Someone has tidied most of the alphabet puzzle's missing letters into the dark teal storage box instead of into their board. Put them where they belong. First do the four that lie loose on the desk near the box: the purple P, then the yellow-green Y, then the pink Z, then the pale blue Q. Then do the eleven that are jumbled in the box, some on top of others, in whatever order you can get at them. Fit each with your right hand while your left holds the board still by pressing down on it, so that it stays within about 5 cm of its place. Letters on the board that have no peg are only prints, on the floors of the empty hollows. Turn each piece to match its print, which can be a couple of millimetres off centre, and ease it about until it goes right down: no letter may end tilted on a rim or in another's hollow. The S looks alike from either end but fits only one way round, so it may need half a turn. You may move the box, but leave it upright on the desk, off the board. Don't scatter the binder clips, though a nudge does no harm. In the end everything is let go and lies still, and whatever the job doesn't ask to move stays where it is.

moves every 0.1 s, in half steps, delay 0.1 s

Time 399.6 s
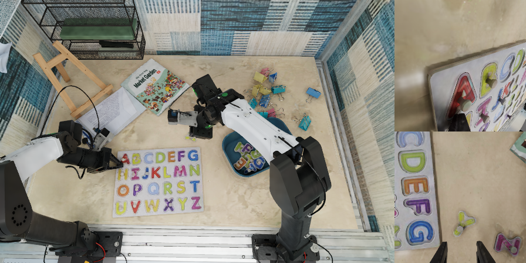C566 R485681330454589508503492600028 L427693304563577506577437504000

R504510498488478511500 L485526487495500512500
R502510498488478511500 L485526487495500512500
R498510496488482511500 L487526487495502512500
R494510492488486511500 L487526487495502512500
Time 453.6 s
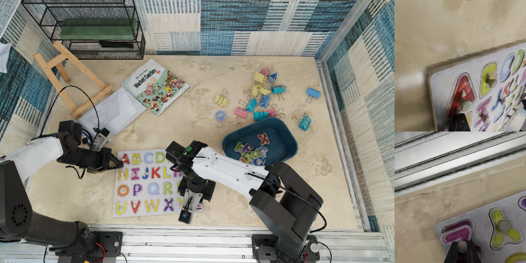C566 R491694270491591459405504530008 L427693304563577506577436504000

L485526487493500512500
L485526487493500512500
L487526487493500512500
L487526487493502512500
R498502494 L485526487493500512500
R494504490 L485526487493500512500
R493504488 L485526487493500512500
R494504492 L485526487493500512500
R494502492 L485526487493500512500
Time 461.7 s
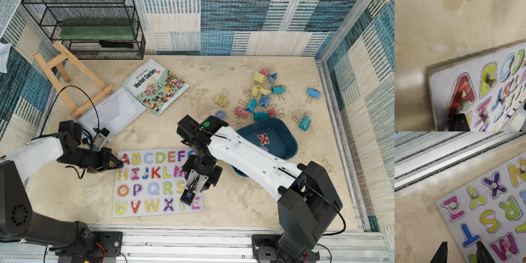C566 R492676280474587459411494545028 L427693304563577506577436504000

R533478567492534498500 L487526487493500512500
R529488571492534498500 L485526487493500512500
R525496573492534498500 L485526487493500512500
R525502575492536500500 L485526487493500512500
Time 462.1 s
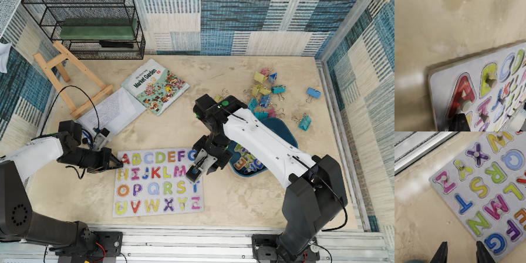C566 R497672293467588465421494561028 L427693304563577506577436504000

R525500575492536500500 L485526487493500512500
R524498577492536502500 L485526487493500512500
R522498579492536502500 L487526487493500512500
R522500577492536502500 L487526487493500512500
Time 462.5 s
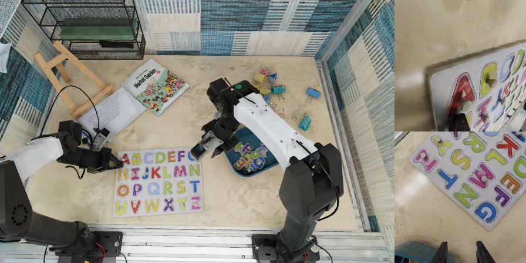C566 R501672307462588472432494573028 L427693304563577506577436504000

R521500575492536504500 L485526487493500512500
R524500577492536504500 L485526487493500512500
R524500579492538504500 L485526487493500512500
R522500579492536504500 L485526487493500512500
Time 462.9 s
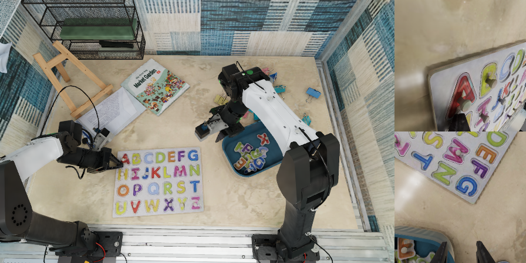C566 R505672321458588479446494584028 L427693304563577506577436504000

R522502577490538504500 L485526487493500512500
R522504577490538504500 L487526487493500512500
R521504575490538506500 L487526487493500512500
R521514575492538506500 L485526487493500512500
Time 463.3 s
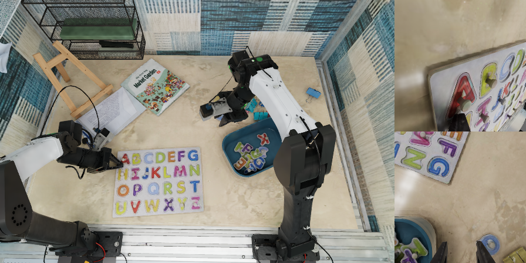C566 R509672335455588487461493592028 L427693304563577506577436504000

R521520575492538506500 L485526487493500512500
R519524571492536506500 L485526487493500512500
R513520555494528506500 L487526487493500512500
R508526538494524506500 L485526487493500512500
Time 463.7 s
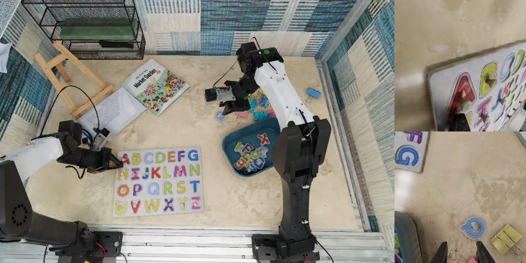C566 R513675347453588494477494597028 L427693304563577506577436504000

R503530528496520506500 L485526487493500512500
R499534528498520506500 L485526487493500512500
R501540526498518506500 L487526487493500512500
R503538524498516506500 L485526487493500512500
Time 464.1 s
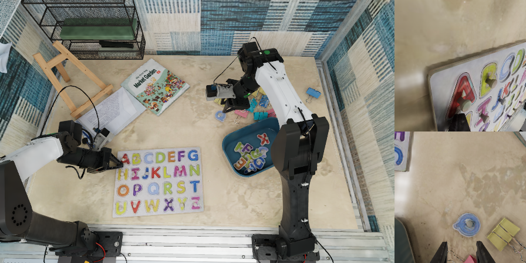C566 R513678350453588497486496599028 L427693304563577506577436504000

R503532524500514506500 L485526487493500512500
R503530522500514506500 L485526487493500512500
R503530522500512506500 L485526487493500512500
R505528520500512506500 L487526487493500512500
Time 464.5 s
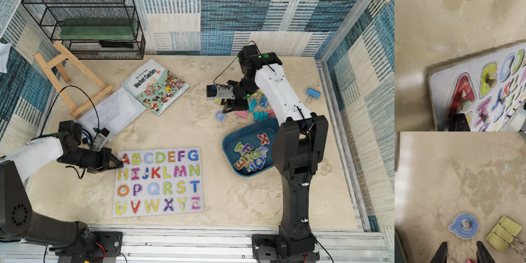C566 R514681352453588499491496599028 L427693304563577506577436504000

R505524520500512506500 L487526487493500512500
R505522516500510506500 L485526487493500512500
R503516514500506506500 L485526487493500512500
R501512512500504506500 L485526487493500512500
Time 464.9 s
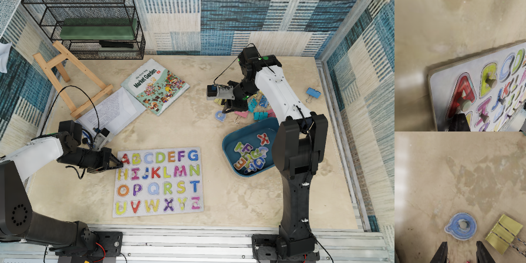C566 R514684354452588501494496600028 L427693304563577506577436504000

R500510510500504506500 L485526487493500512500
R500510510500504506500 L485526487493500512500
R500510508498504506500 L487526487493500512500
R502510506498504504500 L487526487493500512500
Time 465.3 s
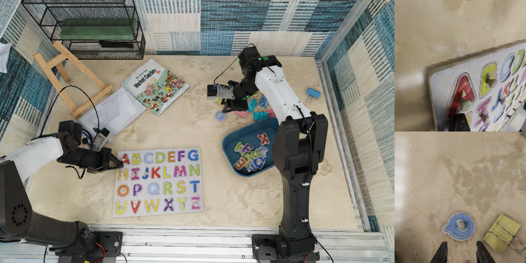C566 R514684354452588502495495600028 L427693304563577506577436504000

R500510502 L485526487493500512500
R498506500 L485526487493500512500
R498502498 L485526487493500512500
L485526487493500512500
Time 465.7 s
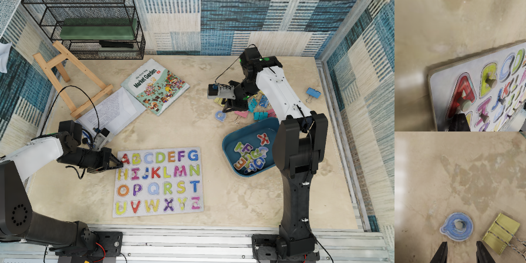C566 R514685355451587502496495600028 L427693304563577506577436504000

L485526487493500512500
L485526487493500512500
R494518496 L487526487493500512500
R490532496500500502500 L487526487493502512500
R486540497 L485526487493500512500
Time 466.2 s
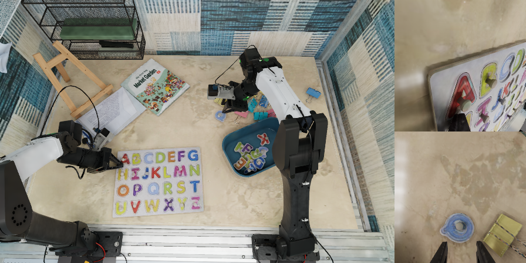C566 R514687354450587501497497600028 L427693304563577506577436504000

R486526503 L485526487493500512500
R486518509 L485526487493500512500
R486514509 L485526487493502512500
R486516507 L485526487493500512500
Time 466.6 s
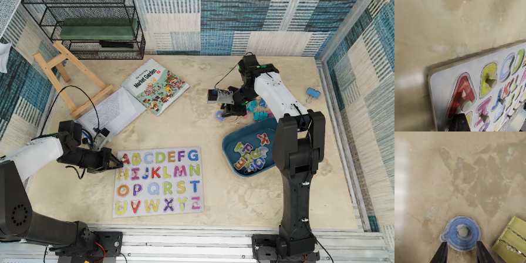C566 R514692354450587501498497600028 L427693304563577506577436504000

R488518503 L485526487495500512500
R490516500 L485526487495502512500
R490514500 L487526487493500512500
R488514501 L485526487493500512500
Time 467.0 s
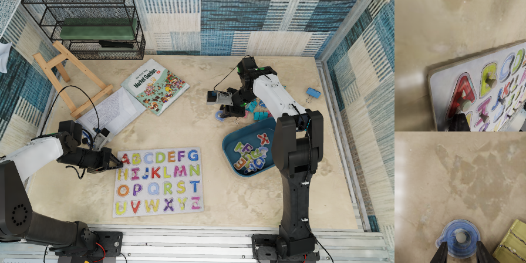C566 R514695354450586502498496600028 L427693304563577506577436504000

R488512501 L487526487493502512500
R490510498 L485526487493500512500
R492504500 L485526487493500512500
R492502500 L485526487493500512500
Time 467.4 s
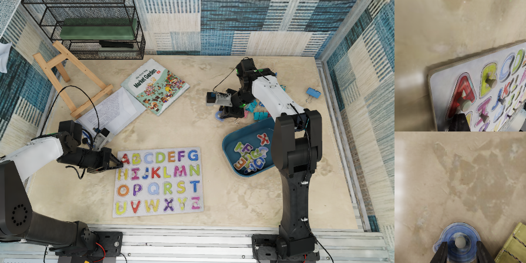C566 R513696354450586502498496600028 L427693304563577506577436504000

R492500500 L487526487493502512500
R492500500 L487526487493500512500
R494500500 L485526487493500512500
R496498500 L485526487493500512500
